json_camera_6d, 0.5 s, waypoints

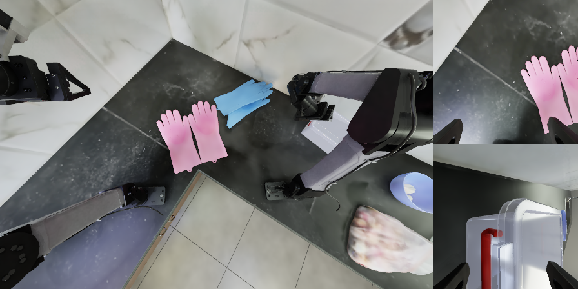R 462 -117 552, 81 31 49, 45 20 -87, 85. L -364 -128 289, -3 -21 98, 100 -7 2, 92. Camera 566, 2 -28 -96
{"right": {"position": [0.462, -0.117, 0.552], "rotation": [0.367, -0.930, -0.019, 0.450, 0.195, -0.872], "gripper": 0.085}, "left": {"position": [-0.364, -0.128, 0.289], "rotation": [-0.062, -0.975, -0.212, 0.998, -0.067, 0.020], "gripper": 0.092}}

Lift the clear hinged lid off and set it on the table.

{"right": {"position": [0.436, -0.129, 0.531], "rotation": [0.359, -0.933, -0.014, 0.460, 0.190, -0.867], "gripper": 0.086}, "left": {"position": [-0.364, -0.128, 0.289], "rotation": [-0.061, -0.975, -0.212, 0.998, -0.067, 0.020], "gripper": 0.092}}
